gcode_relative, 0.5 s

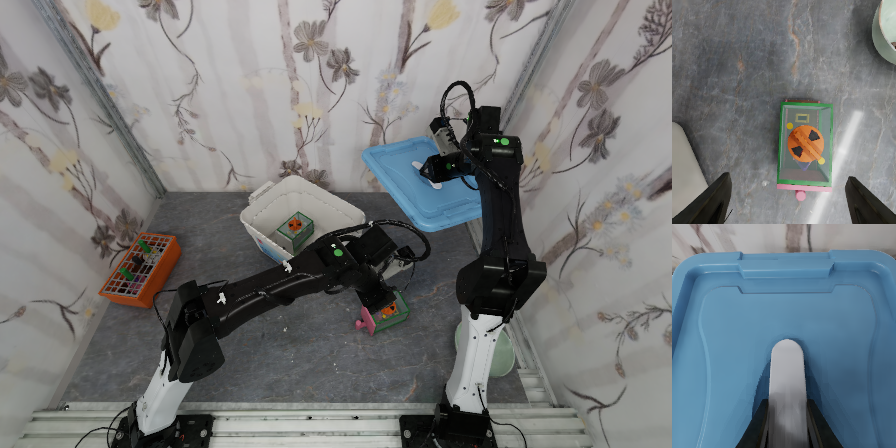R 548 -307 290, 63 33 -71, 40 -92 -7, 26. L 277 -169 153, 21 -46 -87, -92 -40 -1, 82. Camera -57 -60 803, 63 -1 -77, 0 -100 1

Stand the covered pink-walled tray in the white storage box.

T1 G91 G1 X0.0 Y0.0 Z0.0 A0.0 B0.0 C0.0 S0.0
T2 G91 G1 X-12.8 Y-3.3 Z-19.5 A1.6 B0.7 C-0.8 S82.7
